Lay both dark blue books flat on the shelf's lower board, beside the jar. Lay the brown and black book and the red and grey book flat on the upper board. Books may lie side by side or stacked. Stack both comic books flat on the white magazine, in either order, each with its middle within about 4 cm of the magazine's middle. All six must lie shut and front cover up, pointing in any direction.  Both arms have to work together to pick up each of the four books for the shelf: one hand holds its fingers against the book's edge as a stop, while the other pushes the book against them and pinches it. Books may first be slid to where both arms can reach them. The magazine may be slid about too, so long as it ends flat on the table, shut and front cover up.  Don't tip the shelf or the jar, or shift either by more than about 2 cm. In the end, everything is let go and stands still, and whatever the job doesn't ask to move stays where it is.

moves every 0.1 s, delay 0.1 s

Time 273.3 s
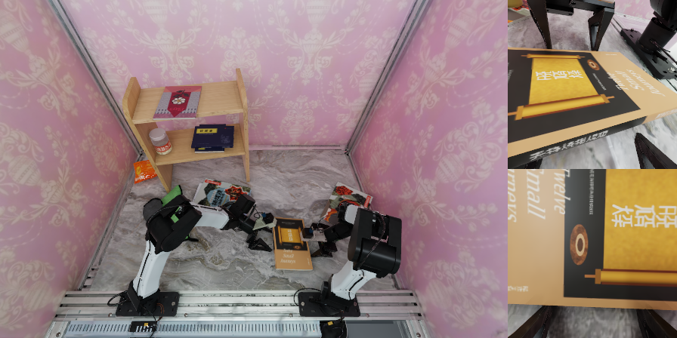C550 R553717332441581495493501600076 L518714335582543462472472408085

R495512489496497500500 L505475501478505500500
R495512489496497500500 L506474506478501502500
R495512489496497500500 L506477508478496505500
R496512489496497500500 L507480509478493508500
R496512489496497500500 L508482510477491511500
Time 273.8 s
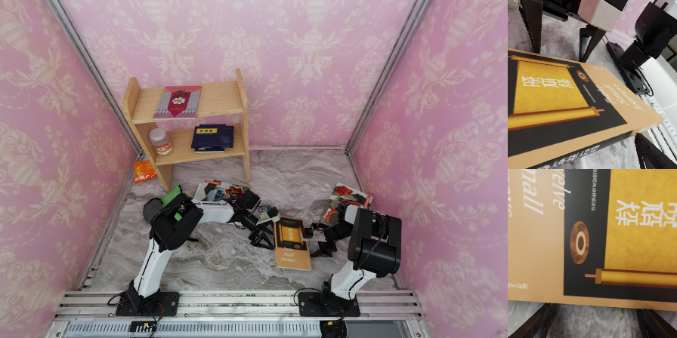C550 R553717332441581495494501600076 L521708333578536449474444421085

R496512489496497499500 L510482511476490513500
R496512489496496499500 L512482511476489514500
R496512489496496499500 L513482511475489514500
R496512489496496499500 L516484516478487513495
R496512489496497499500 L518486521480485512495
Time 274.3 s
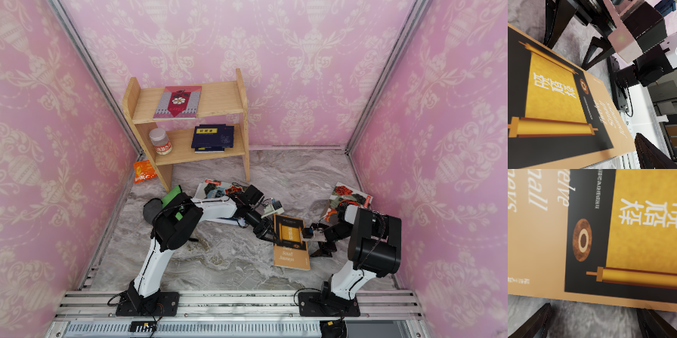C550 R553717332441580495494502600076 L524704335577536448499419442084

R496512489496497499500 L518485522480482512491
R496512489496497499500 L517484523480478513494
R496512489496497499500 L519483526480473512488
R497512489496497499500 L520481529480469510491
R497512489496497499500 L516480528483468507485
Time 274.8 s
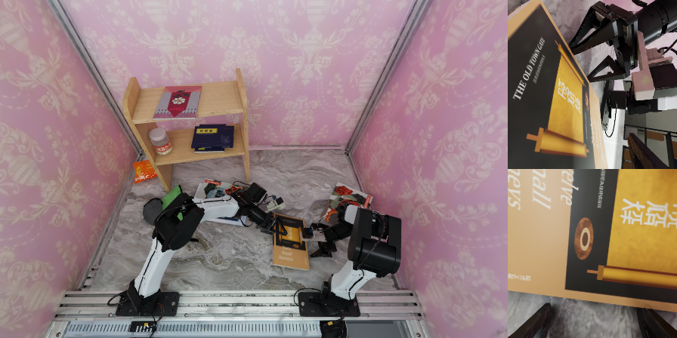C550 R552717332441580495493502600076 L528704338580539454530408474068

R497512489496497499500 L514474527487468504489
R498512489496497498500 L511468525495472498482
R499512490496497498500 L509467524501477495487
R500512490496497497500 L506470522507483491460
R500512490496497497500 L504474521510487490460
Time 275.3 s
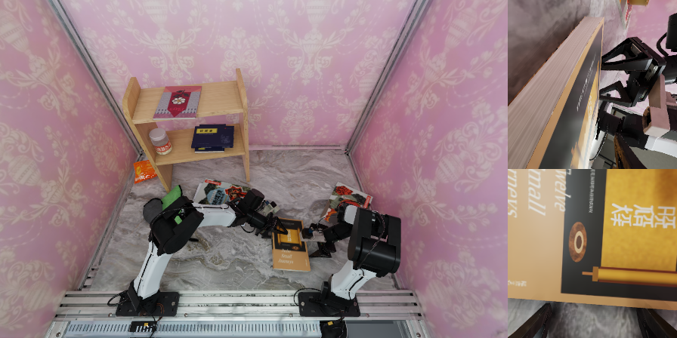C550 R552717332439579495493502600076 L529707338585543469545411502031

R500512491497497497500 L500482520510489490470
R501512491496497497500 L496490520508489492486
R501512491496497497500 L496493519507490494486
R501512491497497497500 L495495519506491497486
R502512491497497496500 L496495520505492499490
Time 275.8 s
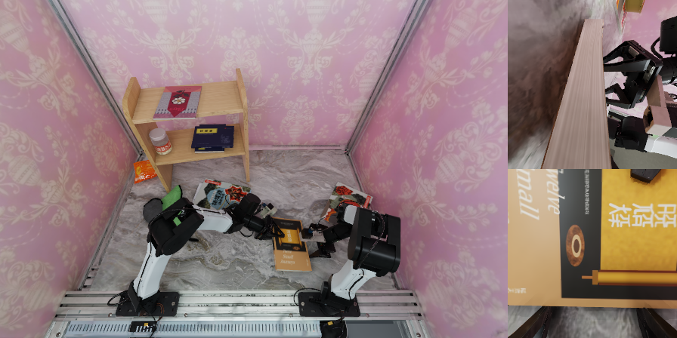C550 R551717331438579494493502600076 L528708338588538473540409502014

R503512491497497496500 L495496520505492500490
R503512491497497496500 L495497519505492501490
R502512491497497496500 L495498519504492501490
R503512491497497496500 L495498519504492501490
R503512491497497496500 L495498519504492501490
R503512491497497496500 L495498519505492501490
R503512491497497496500 L495498519504492501490
R502512491497497496500 L496497516504493501490
R503512491497497496500 L496497516504493501490
R503512491497497496500 L496498516504493501490
R502512491497497496500 L496497516504493501490
R503512491497497496500 L496497516504493501490
R503512491497497496500 L496497516504493501490
R503512491497497496500 L496497516504493501490
R502512491497497496500 L496497516504493501490
R503512491497497496500 L496498516504493501490
R503512491497497496500 L497498515504494500490
R503512492497497495500 L498498513504495500490
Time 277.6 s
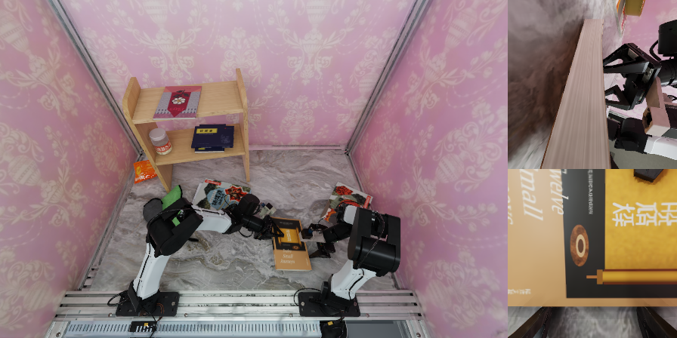C550 R551717331438578494493502600076 L527708338588539475541409503014

R503512492497497495500 L499499512504496500490
R504512492497497495500 L499498511504496500490
R504512492497498495500 L499499511504496499490
R504512492497498495500 L499499511504496499490
R504512492497498495500 L499499511504497499490
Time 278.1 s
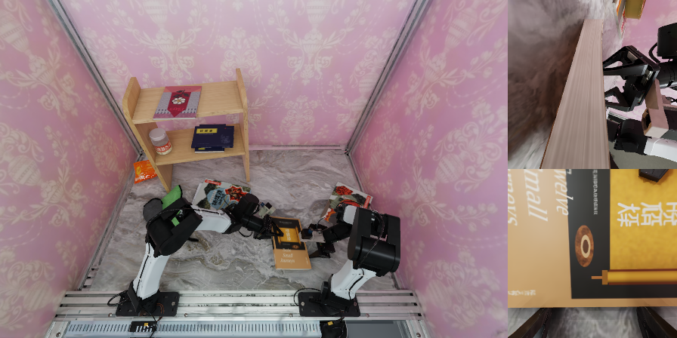C550 R550717331438578494492502600076 L527708339589539476541409503014

R504512492497498495500 L500499511504497500490
R504512492497498495500 L500498511504497500490
R504512492497498495500 L500498511504497500490
R504512493497498495500 L500498511504497500490
R504512493497498495500 L500498511504497500490
R514495496494501494500 L496481517504494498490
R523479499492504493500 L492463522505491496490
R532466500487509492500 L485438523506488494490
R535457500484514493500 L484415518507488490490
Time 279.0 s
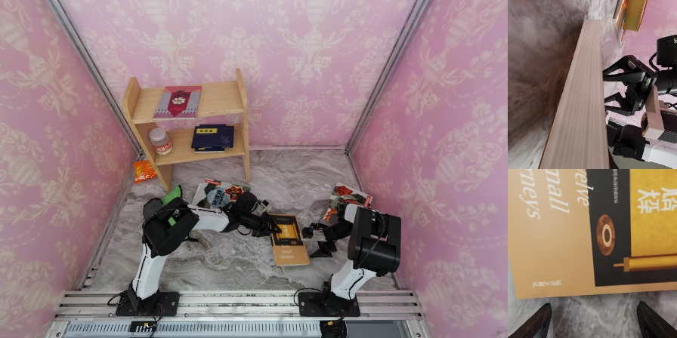C550 R555714333441580492494506600076 L523705345589544487545411506014

R536459505482522492500 L479395510508486485490
R536462510479527490500 L474385507509484482490
R539466525479534485500 L462391507508479482490
R542470537479539481500 L454399511507475484490
R548480550482546479500 L449400512507473484490
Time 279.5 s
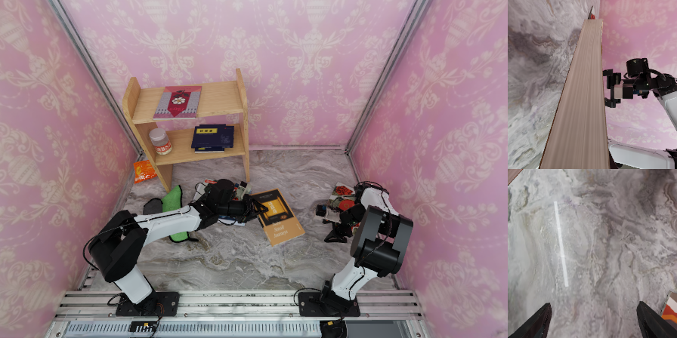C550 R570699344451587496527519595076 L507672352591535520534406509014

R554487559486552477500 L448396512508473484490
R557495562489557478500 L447397510508473484490
R559499566492560478500 L445401507508473484490
R559501567496562480500 L444402506508473484490
R560501568500563482500 L444398506509473484490
